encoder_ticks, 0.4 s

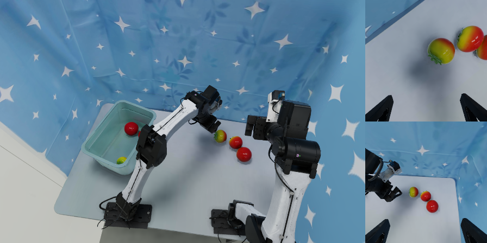R joints -6 66 112 -85 -2 -3, 231 -249 418, 76 -4 -64, -4 -100 1, 94. L joints -38 127 126 -69 9 2, 386 -100 152, 17 -32 -93, -67 -73 12, 90. Camera -170 13 971, 57 1 -82, 6 -100 3
1984,2804,3320,1076,2026,2015,94,1618,3495,3477,1263,2145,2070,90

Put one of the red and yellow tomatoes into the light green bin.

1984,2804,3320,1076,2026,2015,95,1561,3474,3310,1520,2138,2240,91
